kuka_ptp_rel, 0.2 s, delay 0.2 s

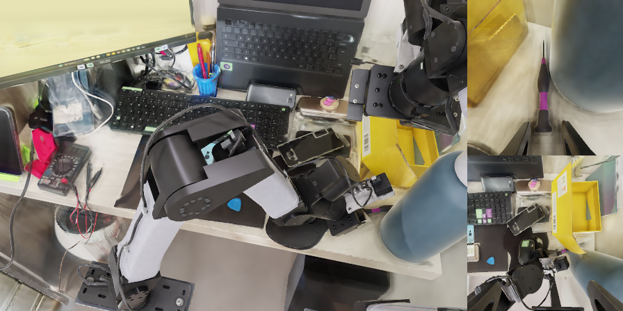R joints 16 77 99 -85 8 13, 269 -154 310, 47 0 -89, 2 -100 1, 92. L joints -55 115 51 27 11 7, 253 -202 14, 29 -74 -60, -93 -37 0, 33. Camera -119 -4 715, 54 12 -83, 21 -98 0

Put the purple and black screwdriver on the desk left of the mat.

L: PTP_REL {A1 0.05, A2 0.08, A3 0.08, A4 0.02, A5 0.04, A6 0.04}
L: GRIP(32.0)
